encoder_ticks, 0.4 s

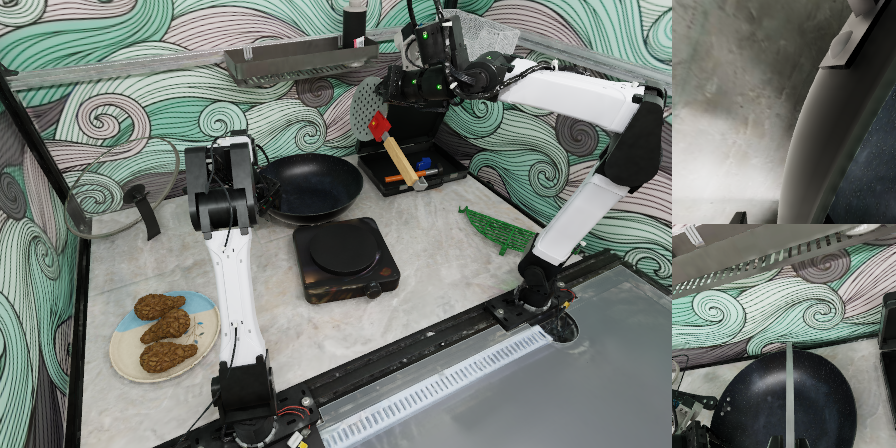R joints 31 80 82 -26 19 29, 393 -133 369, 92 17 -36, 5 -94 -33, 4. L joints -16 130 108 -52 16 -44, 474 122 62, 18 -35 -92, 41 -82 39, 31. Camera -291 292 665, 70 -32 -64, -42 -91 -1
2405,2953,2984,1753,2262,2378,4,1869,3530,3280,1454,2230,1545,31

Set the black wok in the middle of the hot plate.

2405,2953,2984,1753,2262,2378,0,1869,3530,3279,1457,2230,1542,26
